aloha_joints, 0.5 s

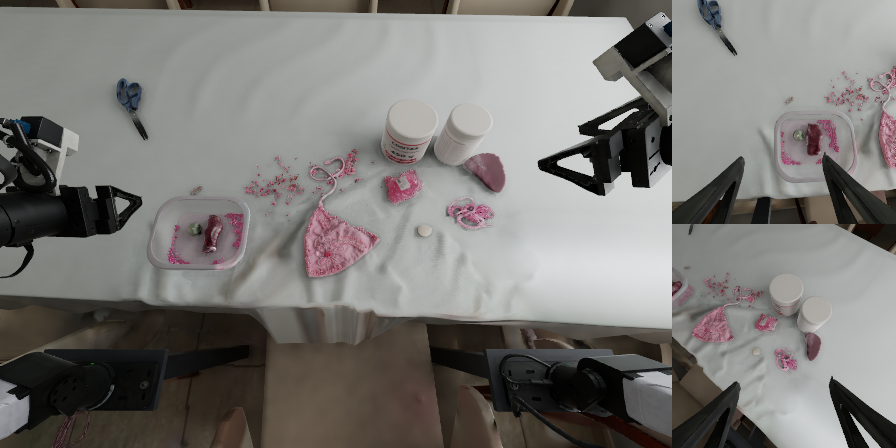R joints 4 73 77 -61 -20 -26, 305 -321 260, 49 38 -78, 60 -80 -1, 88. L joints -15 61 50 -45 -3 -12, 272 339 172, 57 -9 -81, -5 -100 7, 79. Camera 80 -21 554, 37 1 -93, 0 -100 -1
[-0.266, 1.056, 0.875, -0.784, -0.061, -0.212, 0.86, 0.071, 1.272, 1.344, -1.063, -0.343, -0.454, 0.96]

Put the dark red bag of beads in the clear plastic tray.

[-0.037, 1.109, 1.086, -0.974, 0.047, 0.024, 1.00, 0.071, 1.272, 1.344, -1.063, -0.343, -0.454, 0.96]
